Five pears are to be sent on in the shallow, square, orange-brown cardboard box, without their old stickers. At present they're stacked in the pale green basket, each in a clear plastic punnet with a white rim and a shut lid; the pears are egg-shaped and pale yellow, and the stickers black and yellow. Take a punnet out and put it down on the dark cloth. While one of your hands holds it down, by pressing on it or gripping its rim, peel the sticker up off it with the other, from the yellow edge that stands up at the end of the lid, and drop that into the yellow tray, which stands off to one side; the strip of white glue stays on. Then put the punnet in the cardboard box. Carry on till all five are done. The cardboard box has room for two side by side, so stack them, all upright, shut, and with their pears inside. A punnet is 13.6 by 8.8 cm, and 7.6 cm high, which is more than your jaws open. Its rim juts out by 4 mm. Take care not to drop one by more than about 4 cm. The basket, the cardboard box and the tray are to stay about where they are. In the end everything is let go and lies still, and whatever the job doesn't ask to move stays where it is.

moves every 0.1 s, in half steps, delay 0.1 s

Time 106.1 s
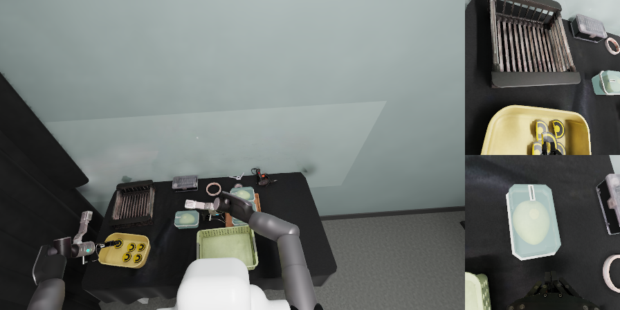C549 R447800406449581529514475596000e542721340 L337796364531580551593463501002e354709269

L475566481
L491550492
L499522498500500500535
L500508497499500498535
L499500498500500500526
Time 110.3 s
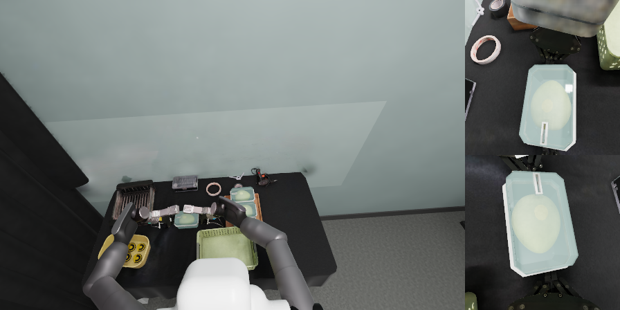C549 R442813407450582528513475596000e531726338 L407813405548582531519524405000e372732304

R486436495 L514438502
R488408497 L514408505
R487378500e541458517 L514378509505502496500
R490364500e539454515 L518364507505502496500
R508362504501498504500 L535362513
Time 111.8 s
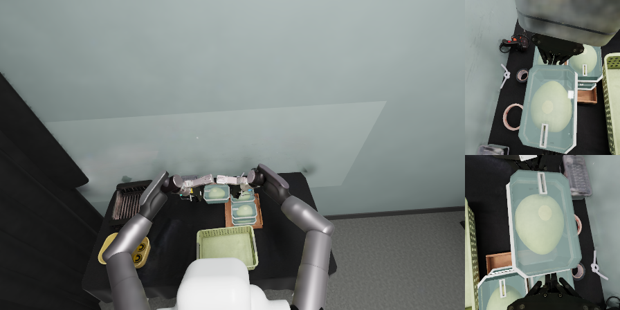C549 R494771423450582527512475596000e570706338 L459771422548582532520525405000e393719328

R617498539 L639494535
R604498534 L626494530
R587498529 L611494524
R555498519 L578494516
R532498513 L554494509
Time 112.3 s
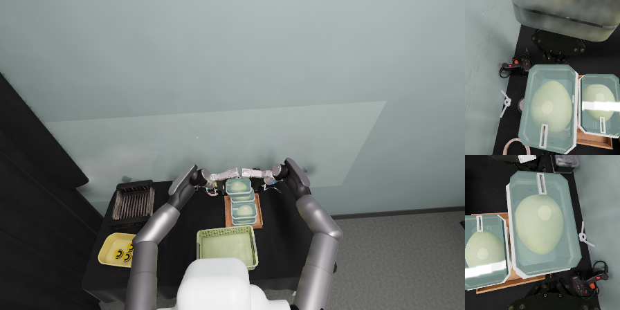C549 R518771430450582527512475596000e575706336 L484771429548582532520525405000e413718336

R507498502 L528494504
R494498499 L517494499
R489498498 L512494499
R489498498 L512494499
R489498498 L512492499
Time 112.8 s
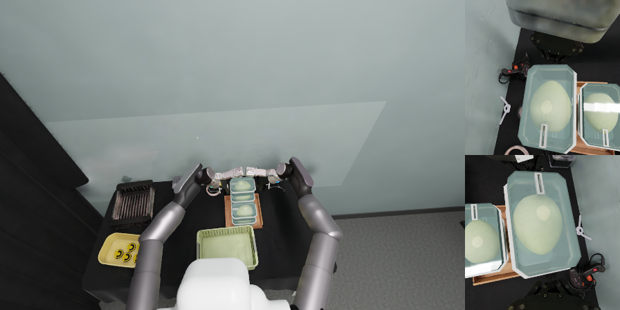C549 R522771432450582528513475596000e574706336 L488772430548582532520525405000e418717337

R489498496 L512492499
R490498497 L510494497
R490498497 L510496497
R492496499 L510496497
R492496499 L510496497
R490498497 L510496497
R490498497 L510496497
R492496499 L510496497
R492496499 L510496497
R492498499 L510496497
R492498499 L510496497
R492504499501496502500 L511504494499500498500
R492512499501494502500 L511510494
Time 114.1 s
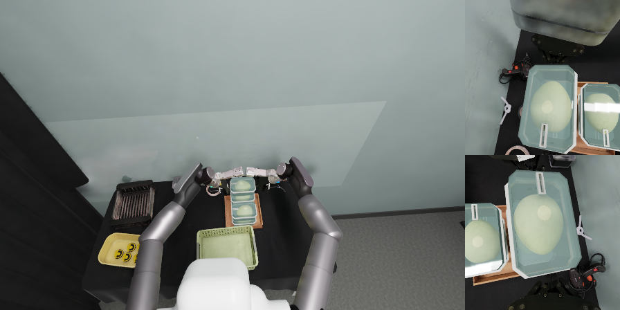C549 R522771432449582528512475596000e574707336 L488771431548581533521526406000e419717337

R492520496 L511518492
R492522496 L512522493
R504512499 L498512494
R516500501 L485502494
R532474503498500501540 L468476494500500500540
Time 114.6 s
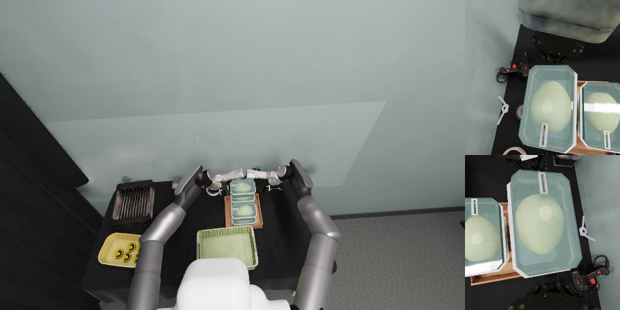C549 R522775431448581526509475596000e574707336 L488774429549581532520525405000e416717337

R549454505500502500540 L453456498500498500540
R571430511503504500540 L431432502502496499540
R587422509502502499540 L416422501500496500540
R577444512502504499528 L425446504500498500529
R558470511502504499514 L444472505503498500515
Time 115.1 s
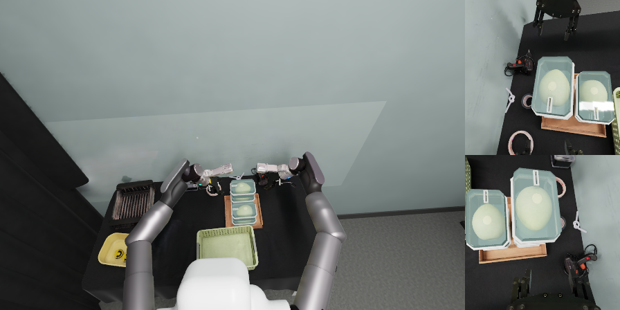C549 R537760432447581526509475596068e576703335 L473760429549581532520525405066e406714335

R532492503 L468494501
R515498503 L486500501
R508500501 L494502499
R508500501 L494502499
R507500502 L493502500
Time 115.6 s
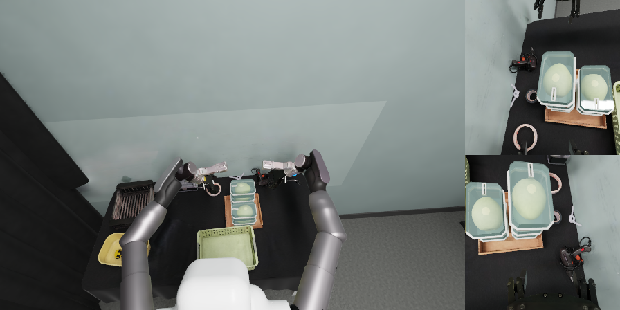C549 R540759432448581526509475596070e576702335 L470759428549581533520526406069e403712335

R507500502 L493502500
R506500501 L496502501
hold
hold
hold
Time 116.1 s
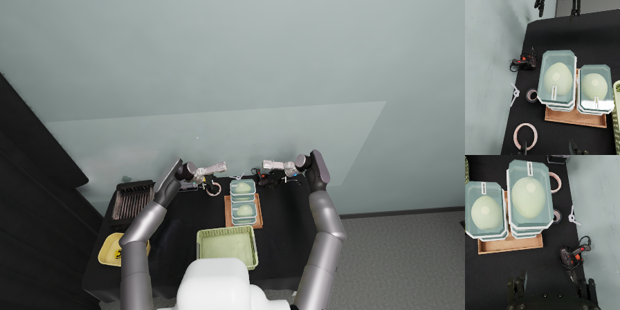C549 R540759432448581526509475596070e576702335 L470759428549581533521526406069e403712335

hold
hold
hold
hold
hold
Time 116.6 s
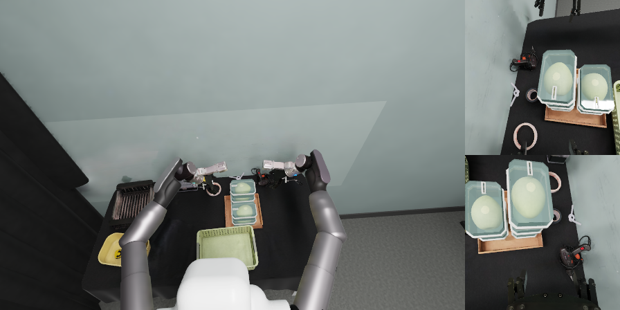C549 R541759432448581526510475596070e576702335 L469759428549581533521526406069e403712334

hold
hold
hold
hold
hold
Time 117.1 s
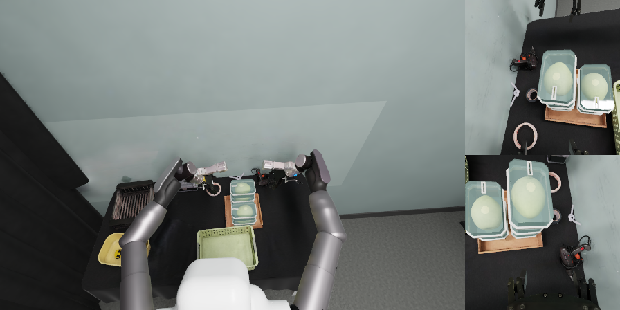C549 R541759432448581526510475596070e576702335 L469759429549581533521526406069e403712334

done
